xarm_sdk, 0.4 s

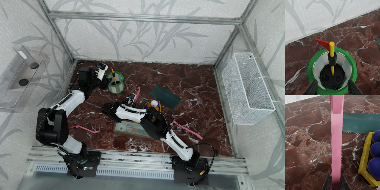R 335 38 60, 75 -43 -51, -50 -87 0, 10. L 448 208 179, 75 -42 -50, -49 -87 0, 44. Camera -139 -43 972, 51 3 -86, 6 -100 0
right.set_servo_cartesian([335.1, 37.8, 59.7, -179.8, -59.5, -30.1])
right.set_gripper_position(90)
left.set_servo_cartesian([447.8, 207.6, 179.2, -179.5, -59.9, -29.9])
left.set_gripper_position(415)

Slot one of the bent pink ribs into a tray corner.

right.set_servo_cartesian([335.3, 38.8, 61.0, -179.8, -59.5, -30.1])
right.set_gripper_position(298)
left.set_servo_cartesian([447.8, 207.4, 179.0, -179.6, -59.8, -29.8])
left.set_gripper_position(299)
